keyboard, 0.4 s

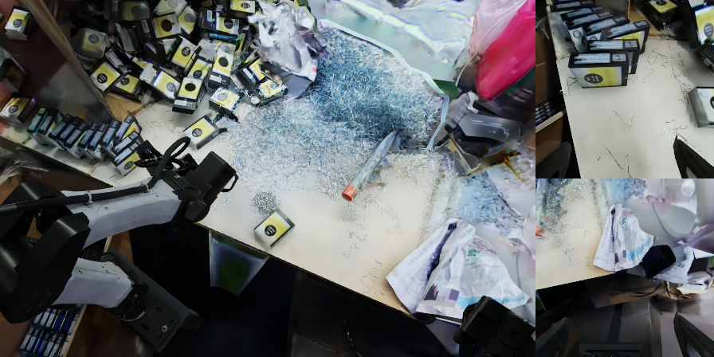R 295 499 14, 25 89 38, 82 2 -58, 92. L -230 745 345, -52 60 61, 74 -4 67, 91. Camera 800, 0 91 41, 100 0 0

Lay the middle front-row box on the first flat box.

L> a15 f6 w5 i3 j3
